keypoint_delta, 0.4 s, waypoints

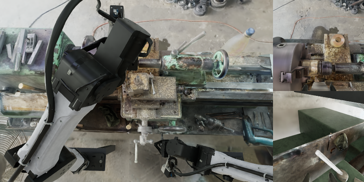R 89 794 -27, -59 79 15, -80 -59 -2, 21. L -52 422 254, 1 69 72, 100 1 -3, 24. Camera 1722, -2 96 28, 100 2 0

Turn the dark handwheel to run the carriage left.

R514515500520508505524519507 L500500500477500501524500499
